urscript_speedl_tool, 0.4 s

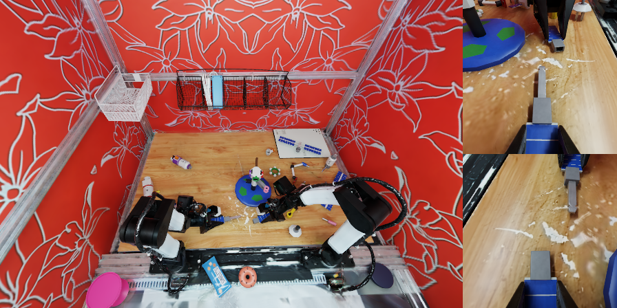R 146 846 322, -70 68 -22, -31 -1 95, 31. L -46 846 314, 88 43 17, 18 1 -98, 31. Camera 863, 0 77 64, 100 -1 0

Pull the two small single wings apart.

speedl(in_tool([-0.001, -0.001, -0.001, -0.01, -0.01, 0.00]), a=5) # right
rq_move(255) # right
speedl(in_tool([-0.001, 0.001, 0.000, 0.00, 0.00, 0.01]), a=5) # left
rq_move(255) # left
